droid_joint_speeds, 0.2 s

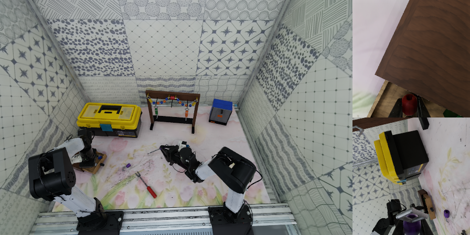R joints 43 104 30 62 -5 101, 312 17 119, 64 74 -20, -29 -1 -96, 16. L joints 18 98 56 -45 -15 -81, 269 432 34, -3 24 -97, 99 14 0, 17. Camera -97 -28 876, 64 -4 -77, -4 -100 2

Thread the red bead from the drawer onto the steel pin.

[0.00, 0.00, 0.00, 0.00, 0.00, 0.00, 0.99, -0.03, -0.12, 0.17, -0.32, 0.00, 0.01, 0.91]
